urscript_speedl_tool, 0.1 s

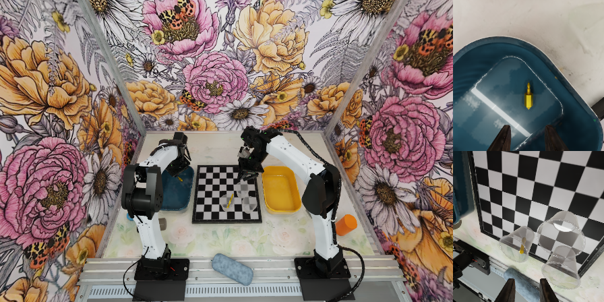R 71 715 443, -40 90 -17, 89 43 16, 24. L -233 799 526, -17 97 17, 70 0 71, 32. Camera 879, 0 77 64, 100 -1 0

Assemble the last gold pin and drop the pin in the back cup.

speedl(in_tool([-0.013, -0.018, 0.054, -0.01, -0.17, -0.06]), a=5) # right
rq_move(187) # right
speedl(in_tool([0.000, 0.000, 0.000, 0.00, 0.00, 0.00]), a=5) # left
rq_move(166) # left
